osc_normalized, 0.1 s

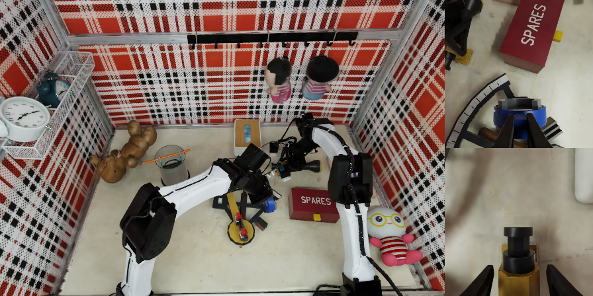R 490 -193 47, 2 43 -90, 100 -4 1, 57. L 307 -99 140, 13 -59 -79, -98 -22 0, 12. Camera -124 52 898, 64 0 -77, -1 -100 -1

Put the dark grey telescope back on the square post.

[0.000, 0.000, 0.000, 0.000, 0.000, 0.000, -0.24, 0.003, 0.004, 0.001, 0.000, 0.000, 0.000, 1.00]
